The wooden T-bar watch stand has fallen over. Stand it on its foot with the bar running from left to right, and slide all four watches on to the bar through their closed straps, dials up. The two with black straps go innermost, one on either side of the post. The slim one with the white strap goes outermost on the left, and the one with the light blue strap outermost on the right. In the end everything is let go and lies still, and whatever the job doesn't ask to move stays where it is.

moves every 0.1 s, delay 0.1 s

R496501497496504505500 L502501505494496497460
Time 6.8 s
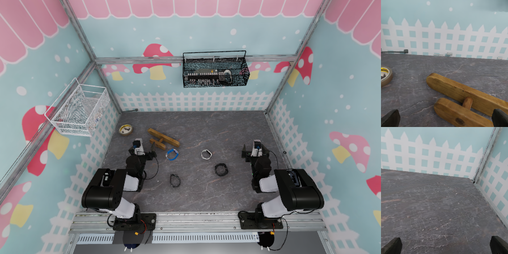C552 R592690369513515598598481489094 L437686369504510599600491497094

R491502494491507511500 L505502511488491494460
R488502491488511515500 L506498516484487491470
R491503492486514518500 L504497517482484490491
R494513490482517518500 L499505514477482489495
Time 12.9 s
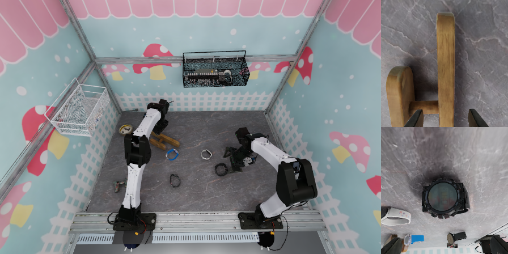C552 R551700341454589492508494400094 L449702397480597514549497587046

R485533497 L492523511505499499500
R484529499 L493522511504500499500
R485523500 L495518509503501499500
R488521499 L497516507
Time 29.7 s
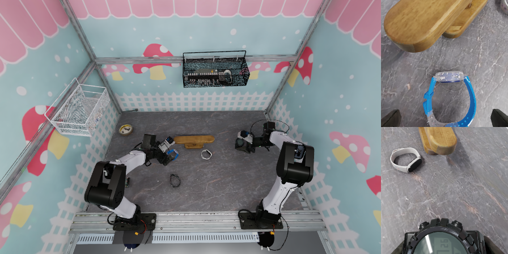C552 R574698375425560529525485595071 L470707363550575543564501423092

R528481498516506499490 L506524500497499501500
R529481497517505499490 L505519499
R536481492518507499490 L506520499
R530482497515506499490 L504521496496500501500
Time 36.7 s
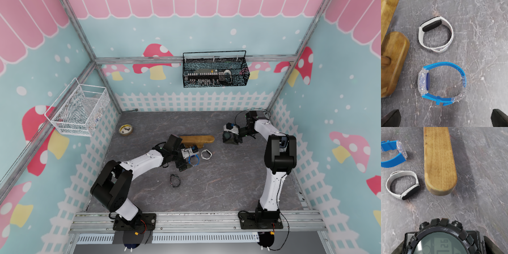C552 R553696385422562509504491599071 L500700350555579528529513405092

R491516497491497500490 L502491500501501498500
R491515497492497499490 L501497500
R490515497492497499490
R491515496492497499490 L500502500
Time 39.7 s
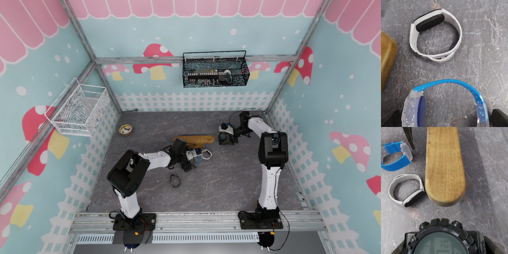C552 R548701385423563499499501600071 L506714356558576529531513406092

L504500503501499499491
L504501502501500500491
L504501502501500500494
L503501501
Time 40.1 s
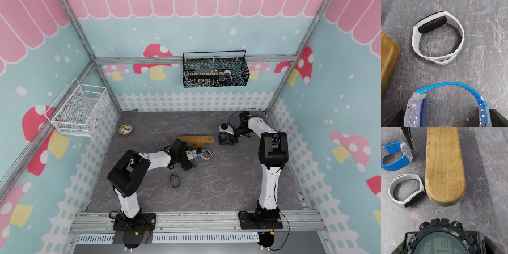C552 R548701385423563499499501600071 L507714356558576530531513406084

hold
hold
L500500500500500500480
L499500500500500500480
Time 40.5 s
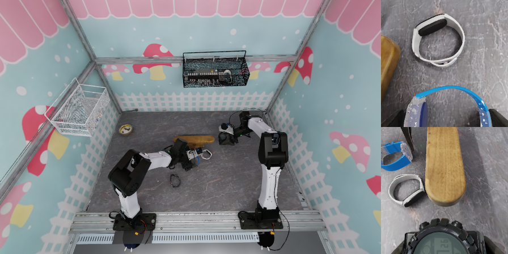C552 R548701385423563499499501600071 L508714357558576530531514406079

L499500499500500500490
L500500499500500500494
L500500499500500500494
L499500499500500500494
L500500499500500500504
hold
L499488497
L498475494
L510471487500496500500
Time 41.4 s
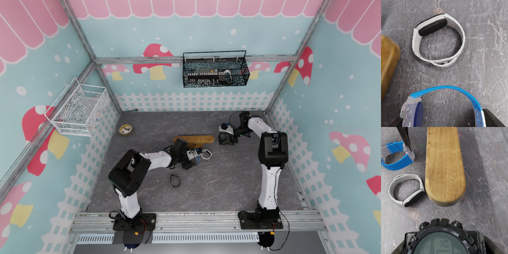C552 R548701385423563499499501600071 L507714356558576530531514406071

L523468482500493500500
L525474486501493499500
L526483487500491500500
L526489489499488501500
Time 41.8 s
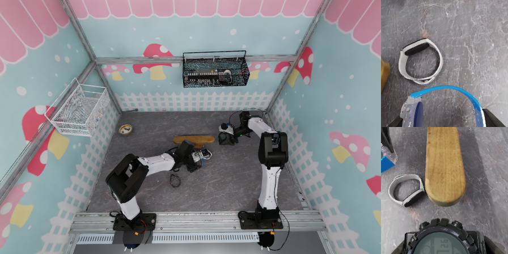C552 R548701385423563499499501600071 L516708350557576531532514406071

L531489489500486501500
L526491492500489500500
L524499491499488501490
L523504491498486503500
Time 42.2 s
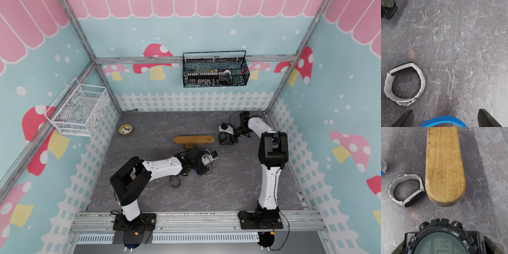C552 R548700385423563499499501600071 L527703345556575536539514409065

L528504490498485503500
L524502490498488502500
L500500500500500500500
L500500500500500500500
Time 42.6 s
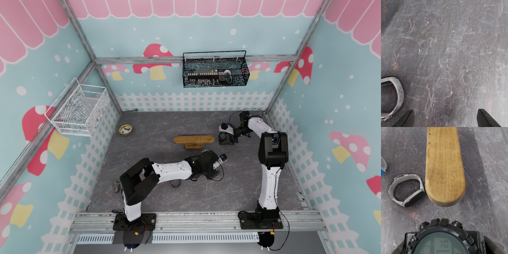C552 R548700385423563499499501600071 L537704340553576539546513412064

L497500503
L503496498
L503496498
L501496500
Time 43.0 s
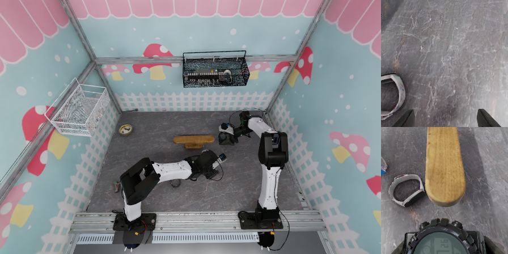C552 R548700385423563499499501600071 L536705341552576539547514413064

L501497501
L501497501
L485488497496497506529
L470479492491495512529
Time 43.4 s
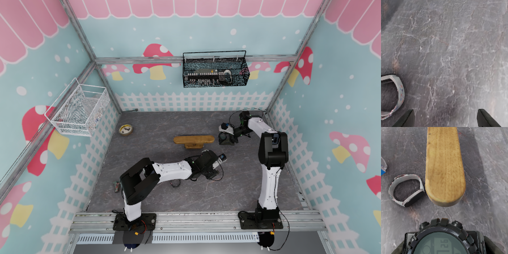C552 R548700385423563499499501600071 L536705341551576539547513413070

L457475488488493516517
L450473484486492518500
L454484487488492516500
L449494485486491519500
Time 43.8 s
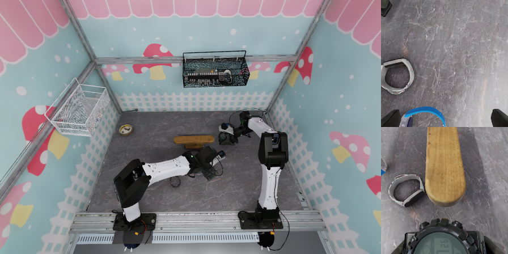C552 R548700385423563499499501600071 L529696338542584534549511413092

L445499482485491521500
L453498485488492518500
L451495486488492518500
L447494484487491519500
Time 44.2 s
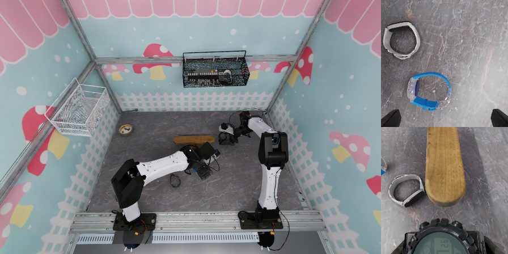C552 R548700385423563499499501600071 L518695335526593526553508416092

L455494487489492516500
L452496485488492517500
L448499482486492519500
L456500484489493516500
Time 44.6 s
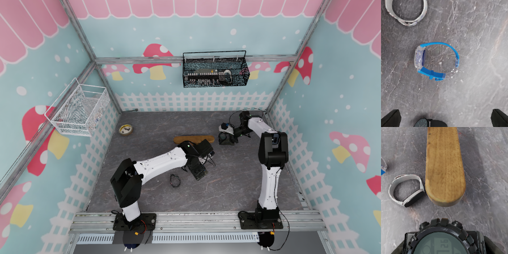C552 R548700385423563499499501600071 L508693332512598517557507418092

L455502484488492517500
L457505483488493517500
L457505485488493517500
L466505488490494514500
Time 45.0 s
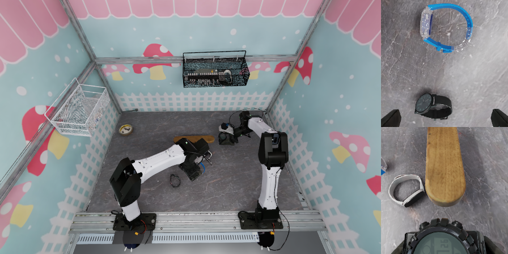C552 R548700385423563499499501600071 L499693329500600508561507421092

L469507488491495513500
L472508489492496512500
L472509489492496512500
L472509489492496512500
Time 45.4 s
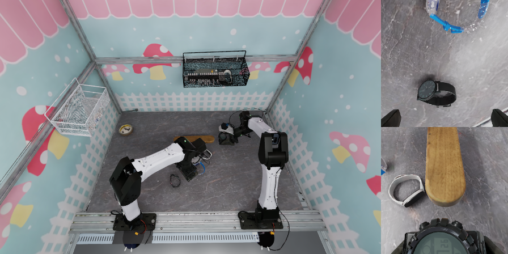C552 R548700385423563499499501600071 L493693328493600503564507423092

L473510488492496512500
L473511488491497512500
L473511487491497512500
L473511487491497512500
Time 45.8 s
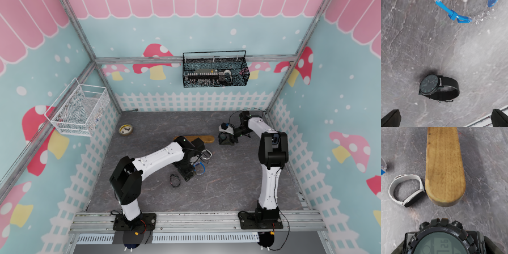C552 R548700385423563499499501600071 L491694328490599500565507425092

L475510487492497512500
L478509488493498511500
L480508489494498510500
L481507489494498509500
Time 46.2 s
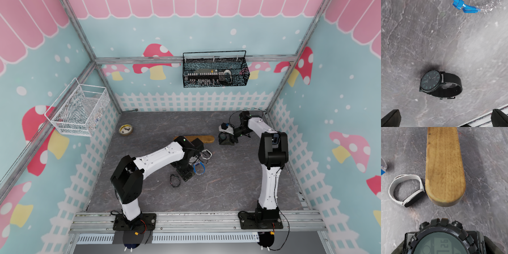C552 R548700385423563499499501600071 L489695327486599498566507425092

L481506489494498508500
L481506489494498508500
L484505491495499507500
L490503494497499505500
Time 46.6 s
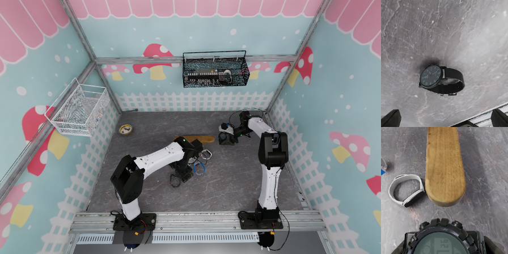C552 R548700385423563499499501600071 L486696325483598494567508426092

L495501497498500503500
L498500499
hold
hold
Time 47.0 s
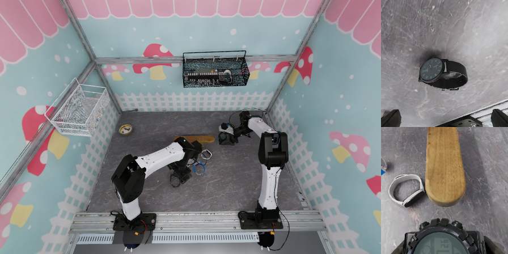C552 R548700385423563499499501600071 L484697324479597492567508426092

L502499501
L502499501
L502499501
L502499501
L501499501
L501499501
L501499501
L501499501
hold
L501499501
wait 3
L500512502501499500500
L499524503502498501500
L499523502502499501500
L497527501
L497525502
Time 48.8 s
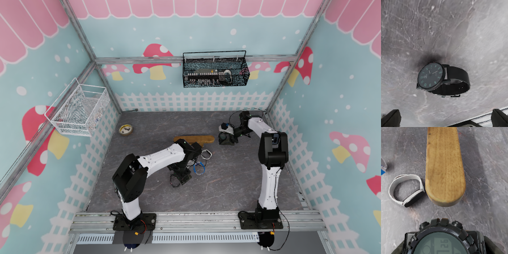C552 R548700385423563499499501600071 L483701324478597492567509426092

L496526501
L496524501
L498521501
L499515501
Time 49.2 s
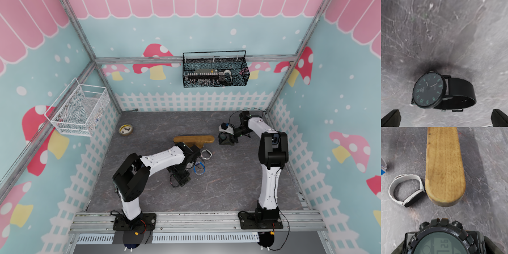C552 R548700385423563499499501600071 L482707324478597492567510426092

L499513501
L498513500
L496514499
L495515499
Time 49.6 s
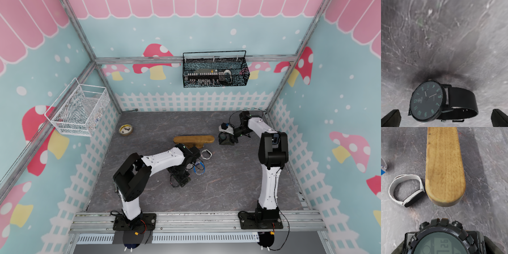C552 R548700385423563499499501600071 L482710324479597493567510427092

L496515499
L497512499
L497509499
L498507499
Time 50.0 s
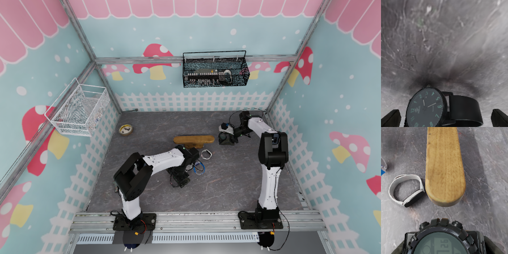C552 R548700385423563499499501600071 L481712324479597493568510427092

L497506499
L497506498
L497506498500500501493
L497505498500500501493
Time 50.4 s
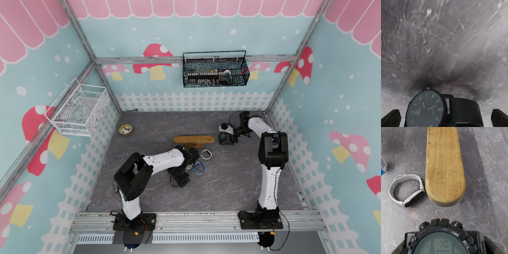C552 R548700385423563499499501600071 L481713324479598494568510427091

L499503499500500501495
hold
hold
hold
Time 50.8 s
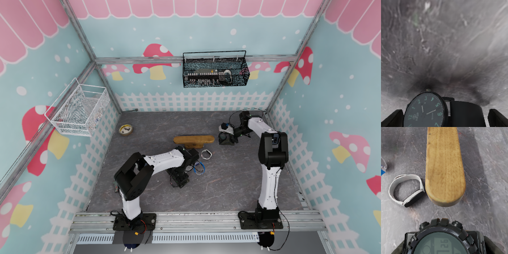C552 R548700385423563499499501600071 L481714324478597493568510427086

L500499500500500500476
L500499500500500500476
L500499500500500500487
L500499499500500500488
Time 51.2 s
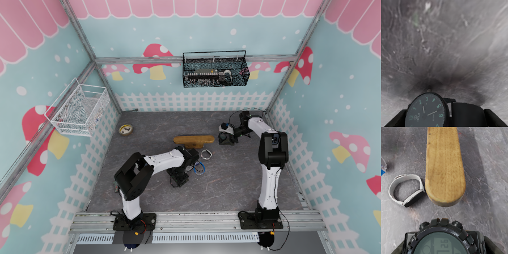C552 R548700385423563499499501600071 L480714324478597493567511427074

L500499500500500500489
L500499500500500500489
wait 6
L498487498
L496474496
L494470504502502494490
L493468513505505488490
L490475523507507482490
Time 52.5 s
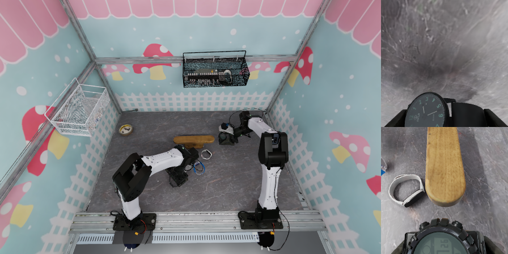C552 R548700385423563499499501600071 L479710324479598494567510427074

L489484528508510479490
L490492531508513476490
L494494535509515474490
L497492539511517472490
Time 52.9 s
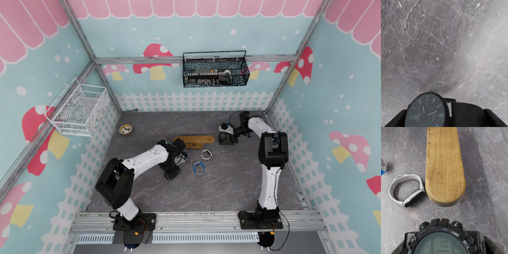C552 R548700385423563499499501600071 L472705332495600501566504425074

L499490540513518471490
L500489540514519470490
L501488540515519470490
L502486540515519470490
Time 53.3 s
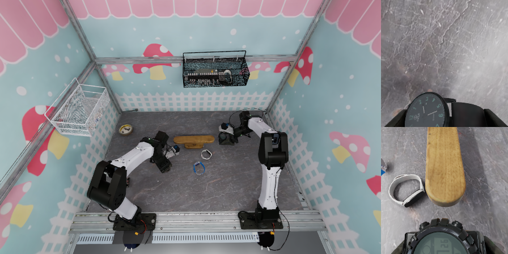C552 R548700385423563499499501600071 L465705343518598507559495419074

L503486540516519469490
L505487539515519469490
L506486542516519469490
L509482544518519469490
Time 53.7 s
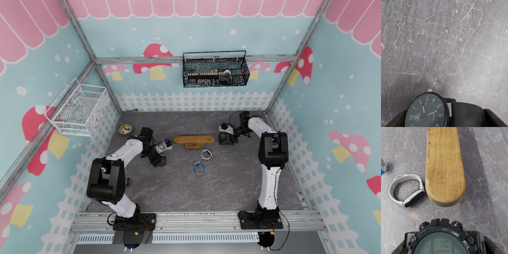C552 R548700385423563499499501600071 L460705353542590511549488413074

L511479544519518468490
L513478542518518468490
L515478541518517468490
L517478538517516469490
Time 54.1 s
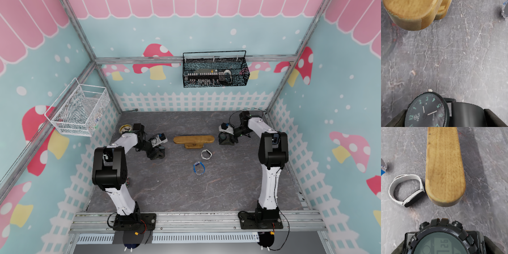C552 R548700385423563499499501600071 L459704366564575514535488407074

L519478531515514471490
L518478524513512474490
L517479518511509477490
L515480514509507480490
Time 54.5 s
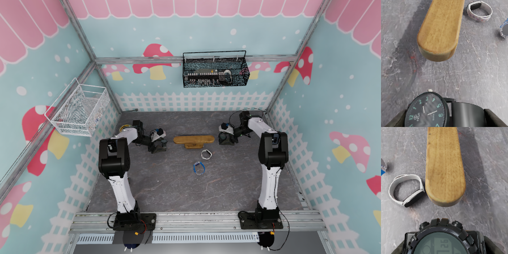C552 R548700385423563499499501600071 L462702376580559513522493403074

L513482512507506483490
L512483512506505485490
L511485511506505486490
L511486509505504486490
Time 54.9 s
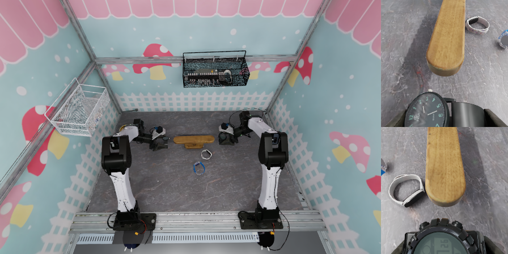C552 R548700385423563499499501600071 L464700379586550512517495402074

L511487508505504486490
L510487507504504487490
L509487505504503489490
L507487504504502490490
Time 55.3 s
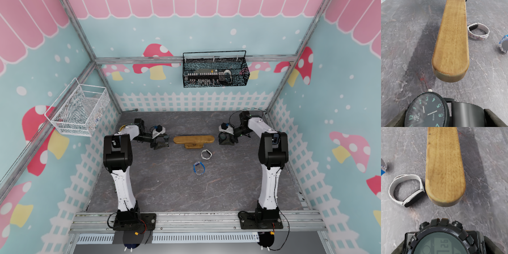C552 R548700385423563499499501600071 L466700382589545511515496401074

L506488502503502491490
L506489502503502492490
L505489502503502492490
L505490502503501492490
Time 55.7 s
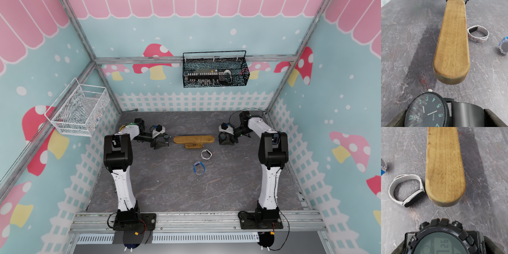C552 R548700385423563499499501600071 L466699382589543511514497401074

L505491501502501493490
L504493501502501495490
L502496501501501497490
L501498501
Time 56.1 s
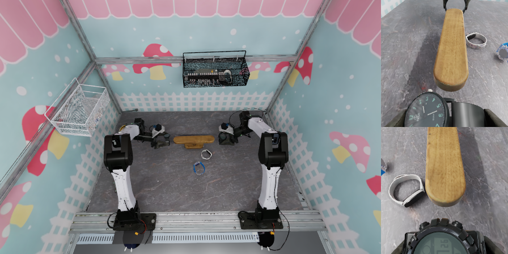C552 R548700385423563499499501600071 L467697382592538511513498401074

hold
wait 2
R497500502 L504500501
R493501503500500498490 L507501503501501501490
R490501505 L510501504
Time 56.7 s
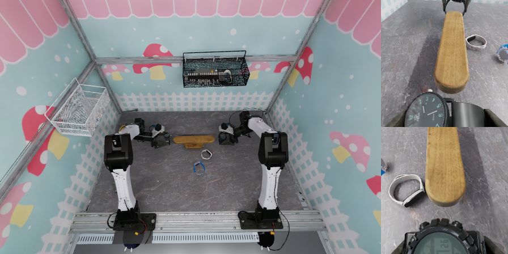C552 R547700385423563499499501600071 L467697382592537511512499401074

R488501507500499497490 L511502506
R492502508 L507502506
R497503508501501497490 L503503505
R502509504498502497490 L500503504
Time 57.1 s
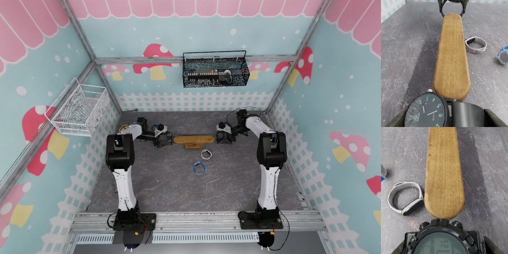C552 R544698385423563498497499600070 L471697383593537509510500401074

R503510503498502497490 L499503503
R503510503498501497490 L499503503
R503510503499501497490 L499503502
R492510503499500497490 L508503502500501502490
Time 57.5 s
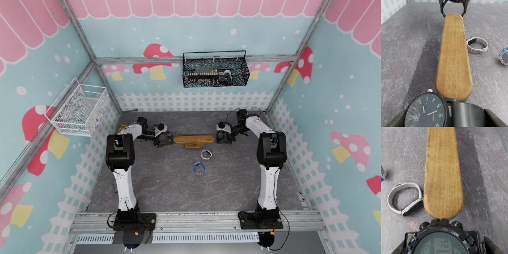C552 R544698386423564499498500600071 L471697384593537510511500401074

R480509502 L518503501500502502490
R470507501 L526503501500504502490
R466504500499499499490 L529502501500504503490
R467504501499499499490 L527503503500503503490
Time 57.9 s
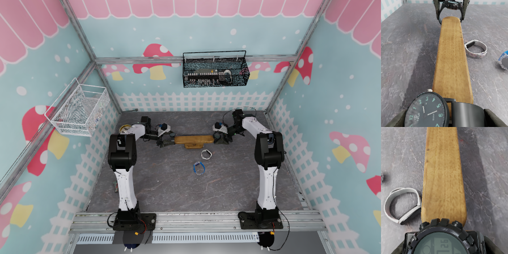C552 R538700385424565497497501600071 L477697383593536507507500400074

R470504502 L525502504501502503490
R471504503499500499490 L524500505502502503490
R473503505 L522500505502502503490
R478502505 L517500506502501503490
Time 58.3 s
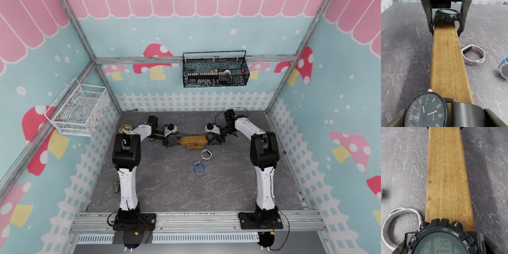C552 R527700384425566494495503600071 L486698383593538502503498400074

R483504505 L513500506503501502490
R487505504501501499490 L510500505504500502490
R489507504 L509500505505500502490
R491508503 L507500504504500502490
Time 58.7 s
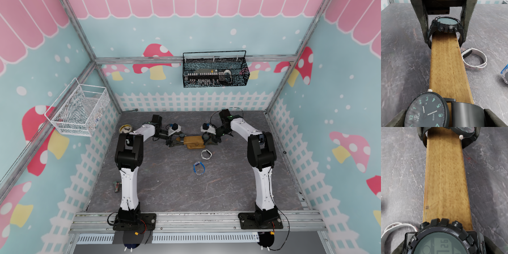C552 R522701384425566494495503600070 L490698383592538500501499400074

R494507503 L507500502506500502490
R498506503 L508501501508500502490
R499506502 L506501501507500502490
R499506502 L504499500510500502490
